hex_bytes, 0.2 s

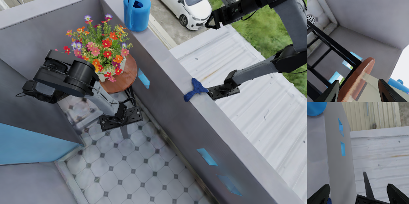R 339 465 557, -28 88 39, 85 4 52, 89. L -315 749 389, 13 54 83, -20 -80 56, 62. Camera 777, 13 93 34, 99 -14 0

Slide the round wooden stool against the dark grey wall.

8068007FE7FB80380806F8076C882C82C84262D524
